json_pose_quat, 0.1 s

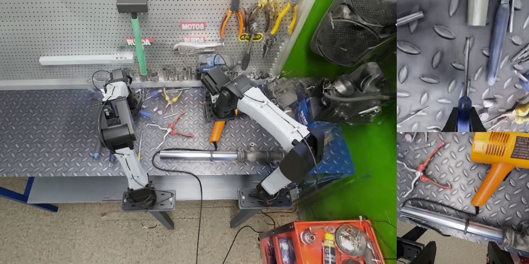R 254 -29 215, 22 18 -96, 17 -97 -14, 59. L 396 302 59, 23 -9 -97, 90 -36 25, 14. Camera -196 45 949, 47 -2 -88, -2 -100 1
{"right": {"position": [0.254, -0.029, 0.215], "rotation": [0.080, -0.987, -0.078, -0.117], "gripper": 0.059}, "left": {"position": [0.396, 0.302, 0.059], "rotation": [0.104, 0.821, 0.556, 0.071], "gripper": 0.014}}

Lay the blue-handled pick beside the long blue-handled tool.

{"right": {"rotation": [0.081, -0.987, -0.078, -0.117], "gripper": 0.060}, "left": {"position": [0.384, 0.307, 0.059], "rotation": [0.103, 0.858, 0.499, 0.062], "gripper": 0.000}}
